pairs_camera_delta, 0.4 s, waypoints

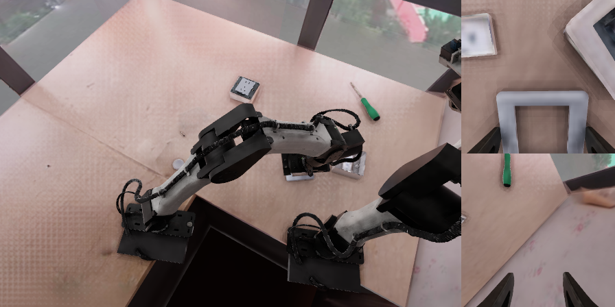R 516 -120 544, 38 5 93, 80 -51 -30, 51. L 214 38 780, -2 22 98, 100 -8 4, 86. Camera 733, 0 -45 -90

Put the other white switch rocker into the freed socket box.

R: position x=-57 y=+6 z=+36 rotation rx=+0.7 ry=-2.9 rz=+10.3 grip=-1 | L: position x=-12 y=-41 z=-34 rotation rx=-0.1 ry=+1.2 rz=+1.8 grip=-15
